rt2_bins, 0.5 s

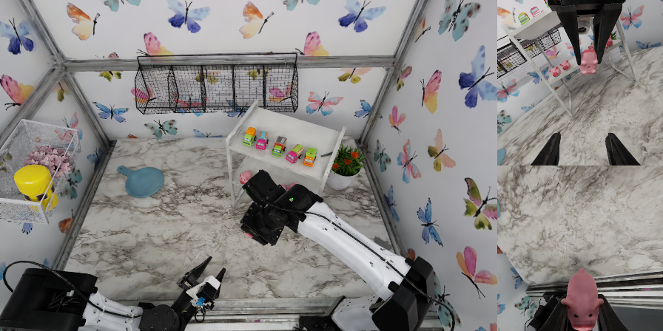R 207 -68 207, 17 38 -91, -45 -79 -42, 25. L 130 27 164, 82 -57 -1, -50 -72 -47, 43. Camera -122 -61 893, 63 -1 -77, -1 -100 0

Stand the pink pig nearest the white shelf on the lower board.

0 149 125 131 78 77 123 195 128 128 128 129 128 129 52
